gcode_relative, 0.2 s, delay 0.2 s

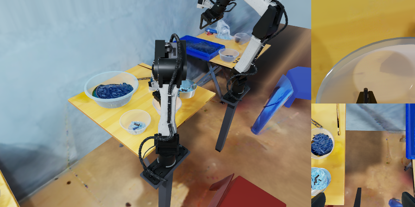R 274 -350 328, 50 1 -87, 2 -100 0, 94. L 210 87 48, 14 0 -99, -17 -98 -2, 5. Camera -280 681 676, 52 -58 -62, -74 -67 0

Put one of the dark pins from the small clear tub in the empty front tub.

T2 G91 G1 X0.1 Y0.4 Z0.3 A-0.2 B0.0 C-0.1 S17.9
